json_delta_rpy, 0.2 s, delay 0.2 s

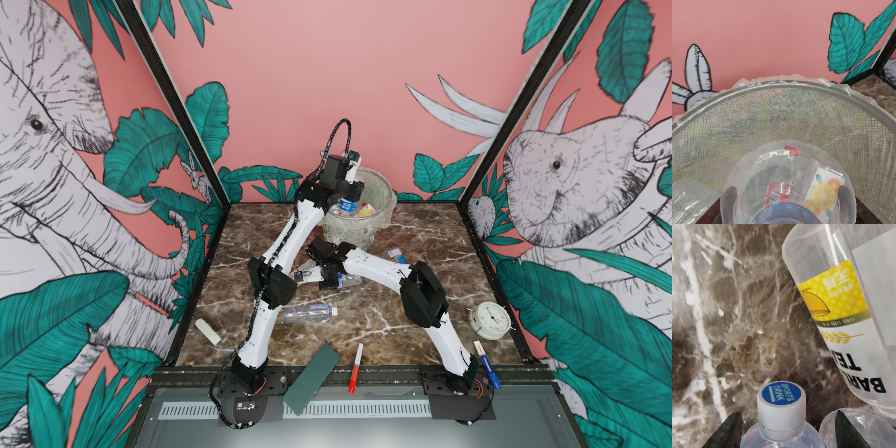R 313 106 51, 16 26 -95, 97 16 20, 56. L 538 -5 318, 74 -44 -51, -51 -86 1, 61. Camera -101 61 890, 63 -1 -78, -1 -100 0

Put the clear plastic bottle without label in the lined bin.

{"right": {"position": {"x": 0.7, "y": 1.0, "z": -5.6}}, "left": {"grip": 0.61}}
